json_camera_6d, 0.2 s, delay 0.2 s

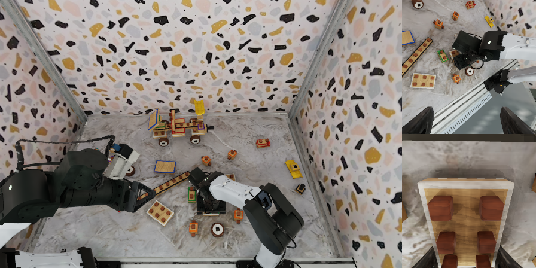R 39 309 896, 1 62 79, 100 -2 0, 63. L -155 149 582, 63 17 76, 76 6 -65, 77. Camera 907, -3 -63 -77
{"right": {"position": [0.039, 0.309, 0.896], "rotation": [-0.014, -0.788, 0.616, 1.000, -0.016, 0.002], "gripper": 0.063}, "left": {"position": [-0.155, 0.149, 0.582], "rotation": [0.155, -0.983, 0.096, 0.761, 0.056, -0.647], "gripper": 0.077}}

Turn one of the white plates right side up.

{"right": {"position": [0.040, 0.310, 0.896], "rotation": [-0.014, -0.785, 0.619, 1.000, -0.019, -0.001], "gripper": 0.028}, "left": {"position": [-0.155, 0.149, 0.582], "rotation": [0.155, -0.983, 0.097, 0.761, 0.056, -0.647], "gripper": 0.078}}
